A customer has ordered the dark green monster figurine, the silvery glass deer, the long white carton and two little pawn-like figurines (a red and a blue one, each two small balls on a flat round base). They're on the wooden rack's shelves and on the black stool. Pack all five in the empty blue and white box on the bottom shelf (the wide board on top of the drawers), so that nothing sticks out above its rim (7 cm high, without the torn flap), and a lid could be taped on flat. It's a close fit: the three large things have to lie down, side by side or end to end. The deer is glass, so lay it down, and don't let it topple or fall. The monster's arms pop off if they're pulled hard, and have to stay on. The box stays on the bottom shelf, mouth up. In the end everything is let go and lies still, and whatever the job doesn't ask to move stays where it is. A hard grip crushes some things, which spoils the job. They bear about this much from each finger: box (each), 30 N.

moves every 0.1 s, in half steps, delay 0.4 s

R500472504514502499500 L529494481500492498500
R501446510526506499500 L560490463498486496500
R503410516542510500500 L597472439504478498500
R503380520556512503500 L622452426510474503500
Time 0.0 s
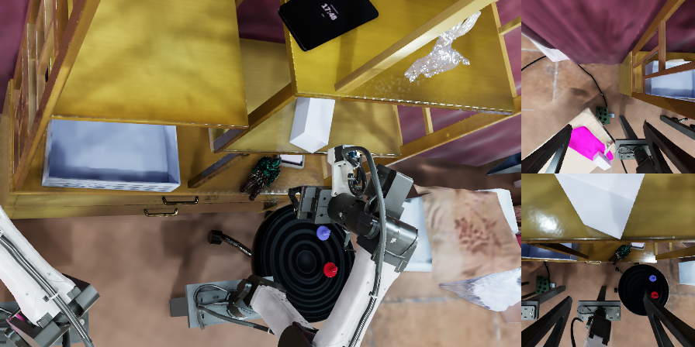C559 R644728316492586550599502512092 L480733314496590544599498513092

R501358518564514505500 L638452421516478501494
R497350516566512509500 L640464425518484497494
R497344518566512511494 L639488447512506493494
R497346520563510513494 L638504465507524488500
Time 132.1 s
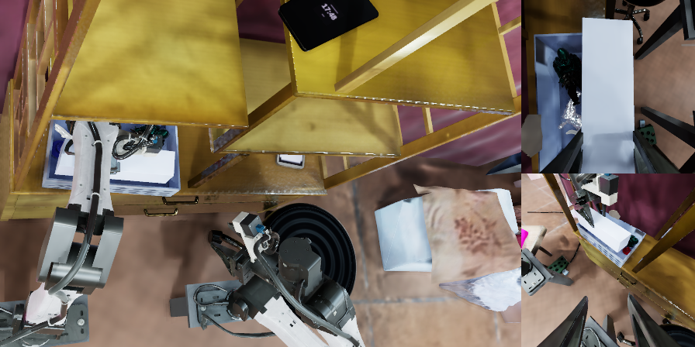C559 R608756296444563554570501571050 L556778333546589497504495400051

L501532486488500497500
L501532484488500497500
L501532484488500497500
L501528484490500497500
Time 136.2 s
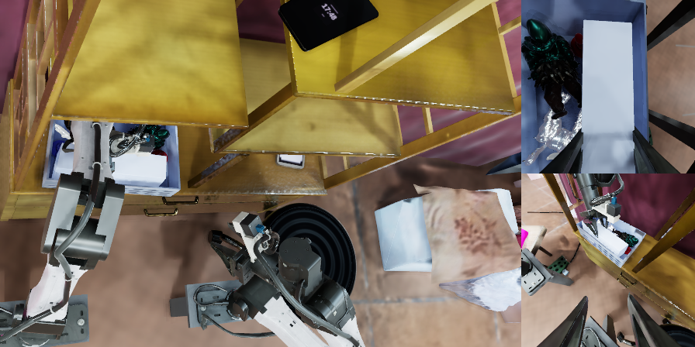C559 R608756296444563554570501571050 L557792335545588488504484401051

L501486482500500492500
L501486480500500492500
L501490482500500494500
L501492486500500494500
L501492486
L501490486
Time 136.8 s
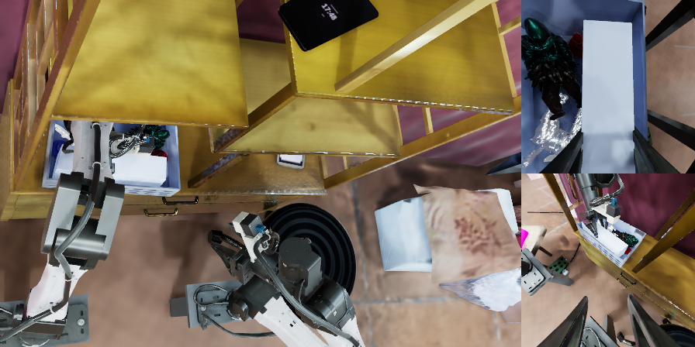C559 R608756296444563554570501571050 L557793334546588487504483402051

L499494486
L499500486500500494500
L499504486500500494500
L499508486498500494500
L499506486498500494500
L499506486498500494500
L499506486
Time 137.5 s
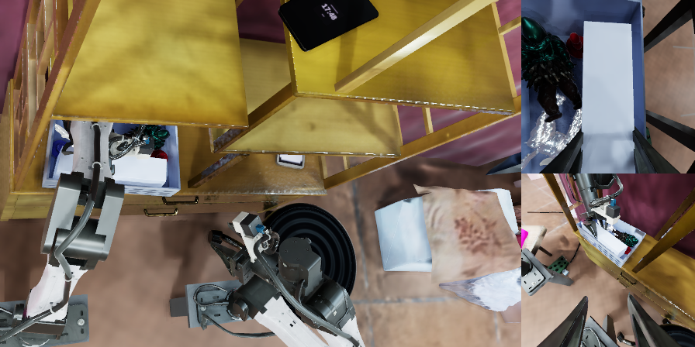C559 R608756296444563554570501571050 L557793334547587487503483401051

L499506486
L499506486
L499506486
L499506486
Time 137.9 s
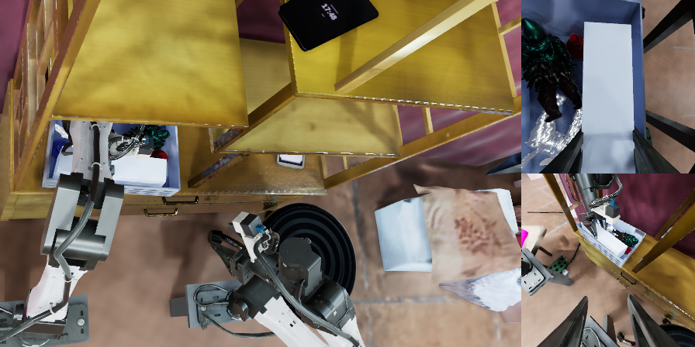C559 R608756296444563554570501571050 L557793334547587487503483401051

L499506486
L498492498500500496500
L500478508504500496500
L498472508504500494500
L498466508506500494500
L496478494500498494500
L497488482498496492500
L497490484498496492500
L495490484498496494500
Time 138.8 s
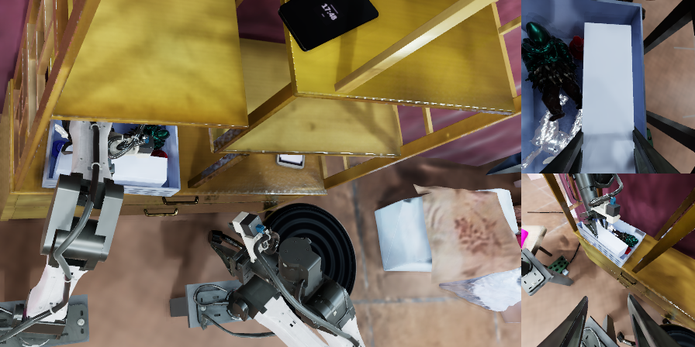C559 R608756296444563554570501571050 L557792334548587487503484401051

L494484492502496494500
L494484492502496496500
L494484492
L494484492
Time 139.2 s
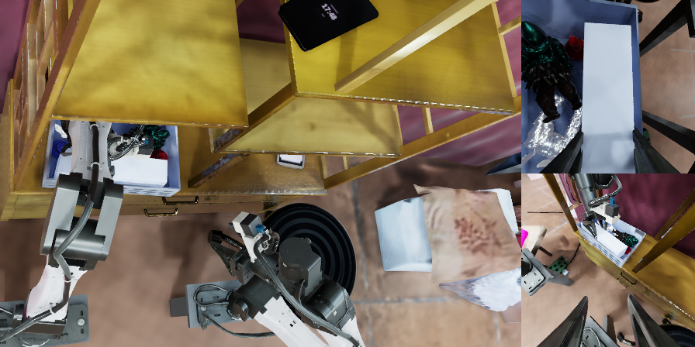C559 R608756296444563554570501571050 L558793333549586486503482402051

L496484494
L498486496
L500492498
L500498498
hold
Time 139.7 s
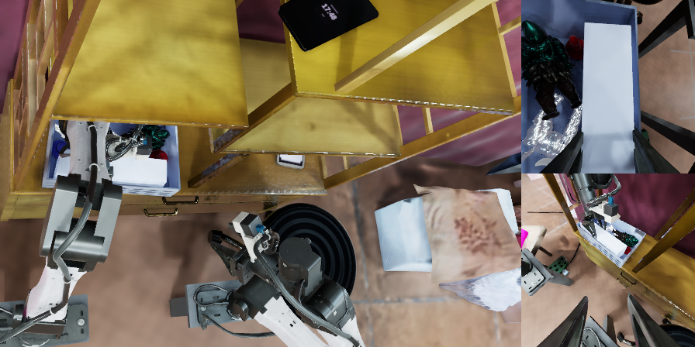C559 R608756296444563554570501571050 L557792332550586487505483402051

hold
L498510496498500500500
L498520496496500500500
L500520496
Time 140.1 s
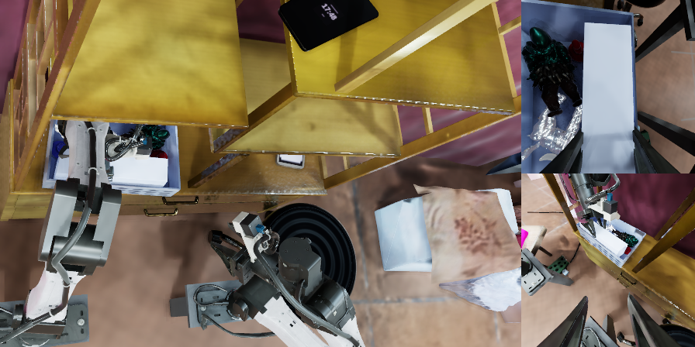C559 R608756296444563554570501571050 L557791332551585488505484401051

L500520498
L500520498498502500500
L500522498
L500520496
L500518498
L500516498
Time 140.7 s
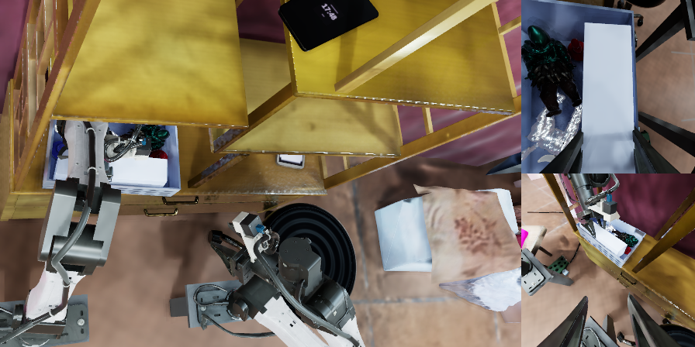C559 R608756296444563554570501571050 L557792332551585488505484401051

L500516498
L500516498
L500516498
L500514498
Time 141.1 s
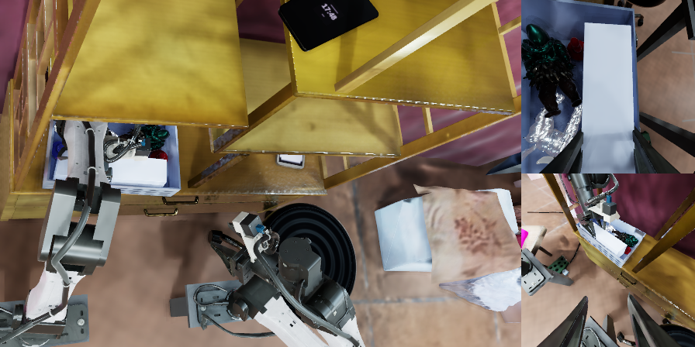C559 R608756296444563554570501571050 L557792332552585489505484401051

L500512498
L500508498
L500506498
L500506498
L500504498
L500504498
L500504498
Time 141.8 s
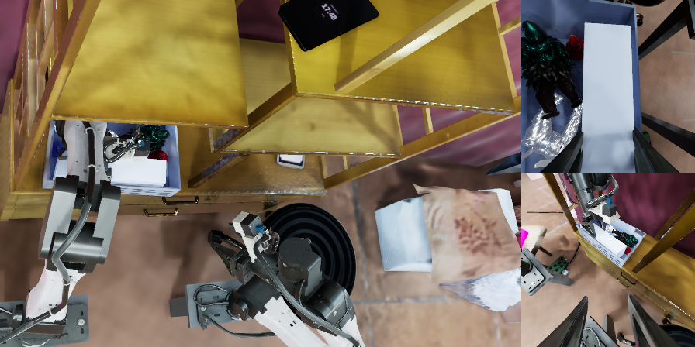C559 R608756296444563554570501571050 L557793332552585488505483402051

L500504498
L500504498
L500504498
L500496508504500502514
L499488520506500500513
L499484520506500502507
L499482518
L499466520508498502500
L499450524510498501500
L499434526512498501500
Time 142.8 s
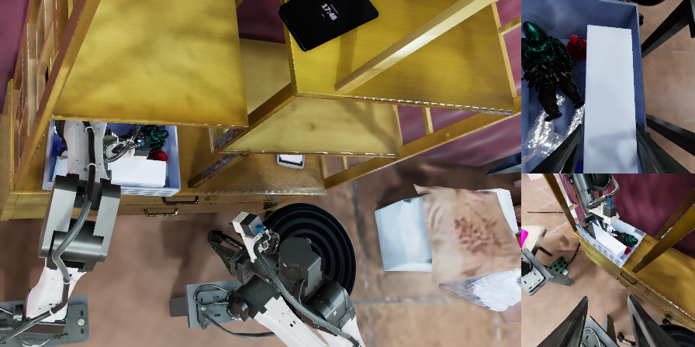C559 R608756296444563554570501571050 L557794333552585488504483402063

L501422528514498501500
L499410520516498501500
L500398508516498501500
L500396470520500505500
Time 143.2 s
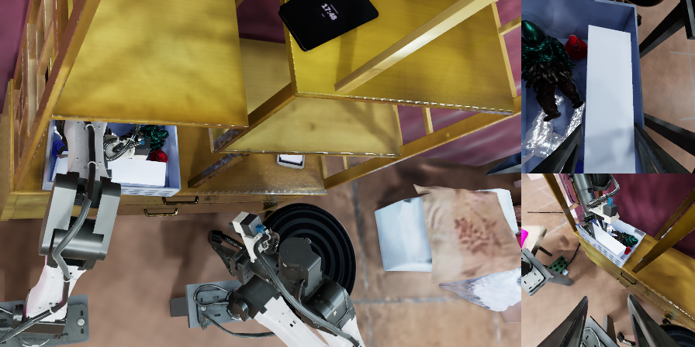C559 R608756296444563554570501571050 L557792332552584485504481402063

L501396440524502509500
L495398402531502514500
L490406379535500518500
L470414372541484514500
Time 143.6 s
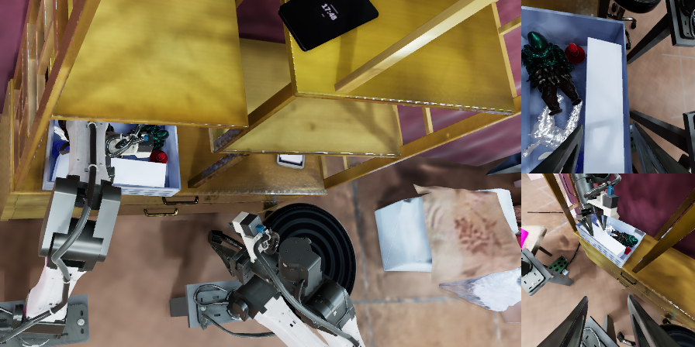C559 R608756296444563554570501571050 L557785330551584484504479402063

L452418373544470506500
L441442401534452498500
L435462433523440489500
L440482459509436482500
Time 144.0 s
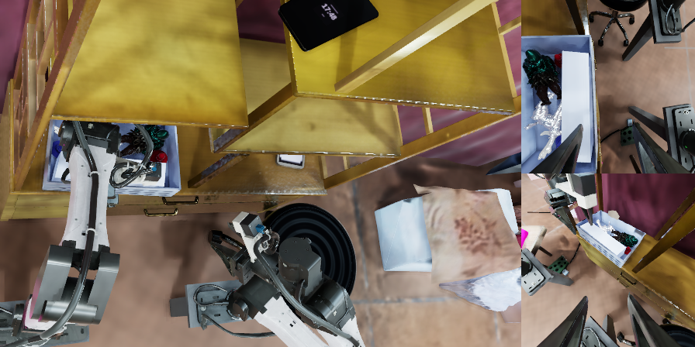C559 R608756296444563554570501571050 L555771311546589496503495400063

L449488469501436476500
L461488480501440474500
L467488486503442474500
L476488491505452478500
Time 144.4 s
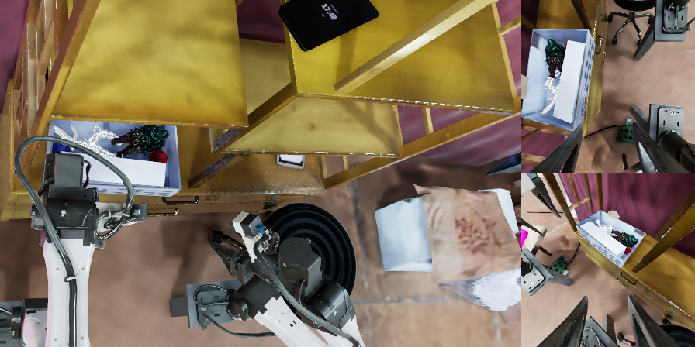C559 R608756296444563554570501571050 L544766297545587521530508405063

L482486493505460480500
L492484496507474486500
L500484500508484492500
L506484500508492496500
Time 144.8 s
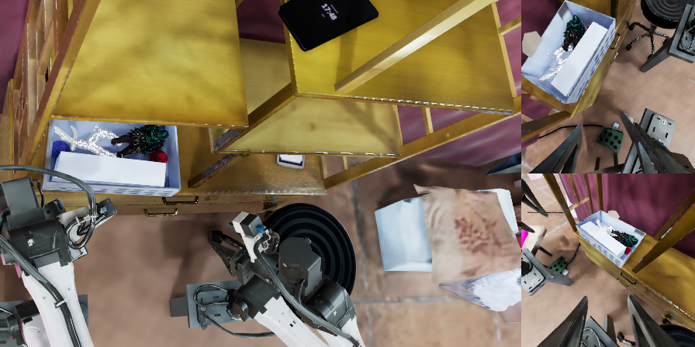C559 R608756296444563554570501571050 L536767294545583533559501419063

L506484500506494496500
L506484498506494496500
L504484500506494498500
L502486500506494498500
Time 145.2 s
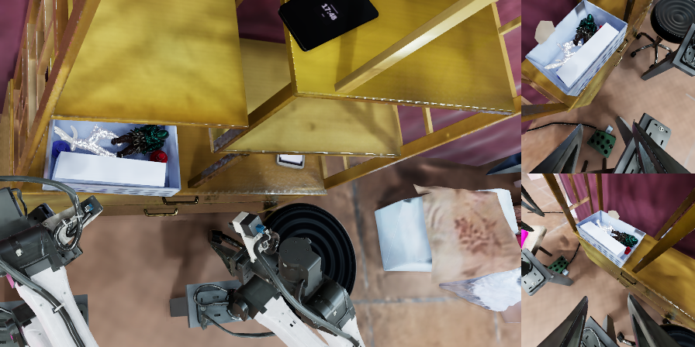C559 R608756296444563554570501571050 L535767293546581537565497424063

L502490500
L500494502
L500496502
hold
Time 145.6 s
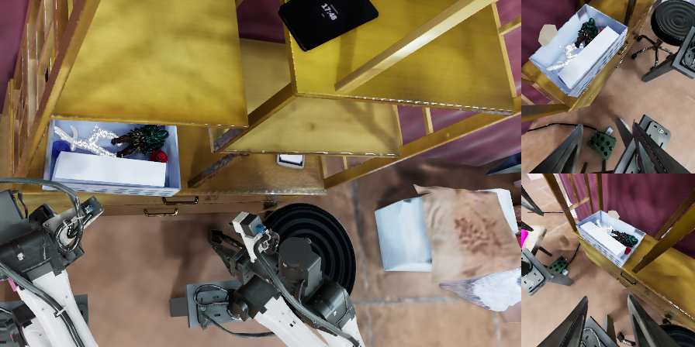C559 R608756296444563554570501571050 L536766293546579540567499426063

hold
hold
hold
hold
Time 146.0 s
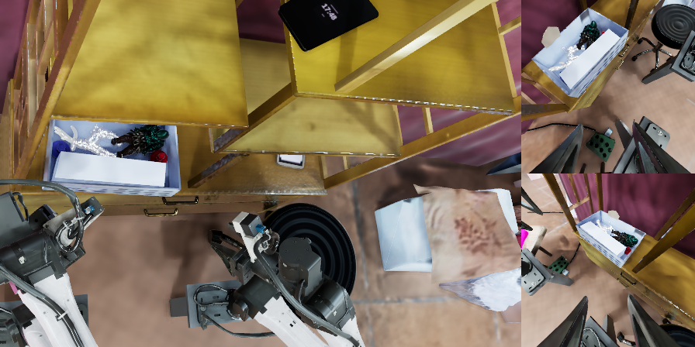C559 R608756296444563554570501571050 L536765293546579541568498426063

hold
hold
hold
hold
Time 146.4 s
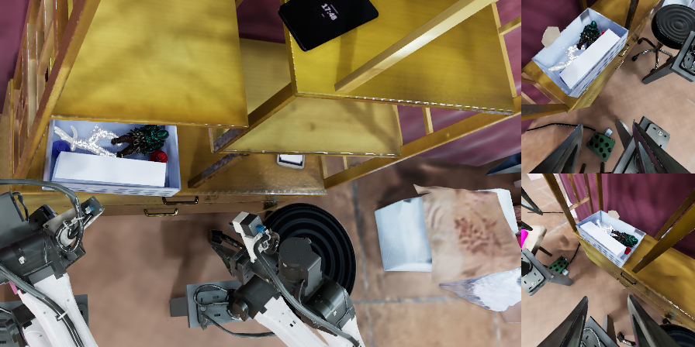C559 R608756296444563554570501571050 L536765293546579541568498426063

hold
hold
hold
hold
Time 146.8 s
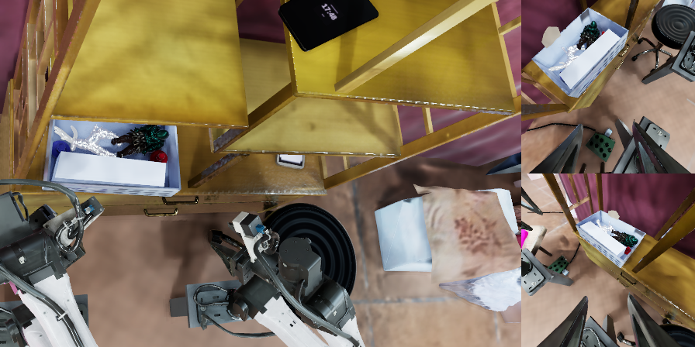C559 R608756296444563554570501571050 L536765293546579541568498426063

done
